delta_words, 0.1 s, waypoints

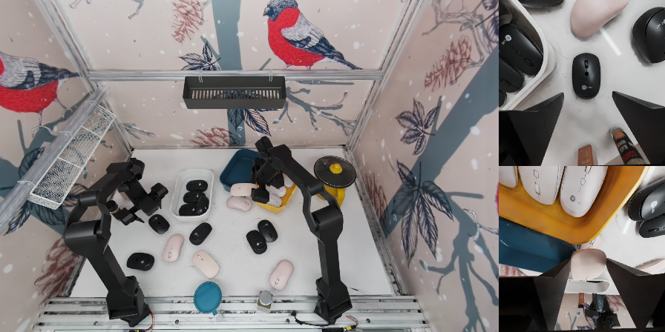R 12 759 537, -41 91 7, -4 6 -100, 52. L -389 808 452, 11 99 -8, -64 1 -77, 74. Camera 878, 0 76 65, 100 0 0

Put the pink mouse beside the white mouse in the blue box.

R left 20 down 10 away 50 tipaway 2 cw 16 tipleft 5 close 10 L right 0 tipaway 0 close 1
